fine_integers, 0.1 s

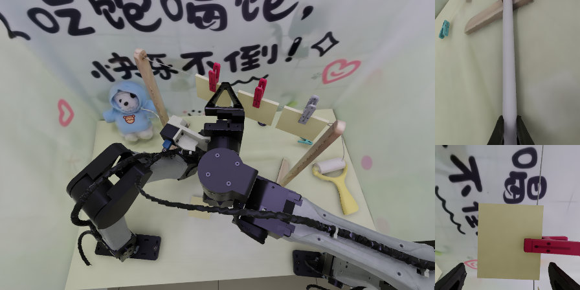R 289 35 415, 100 3 -1, 1 3 100, 89. L 289 -3 21, 12 -75 -65, -84 27 -47, 14. Camera 46 29 754, 41 4 -91, 9 -100 0
28876,3538,41503,11807,12539,12100,8910,28898,-296,2134,13188,-22487,11220,1372

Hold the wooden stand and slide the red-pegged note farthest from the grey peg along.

30084,3620,41678,11678,12725,12288,8654,28280,59,1439,13349,-22418,10822,0
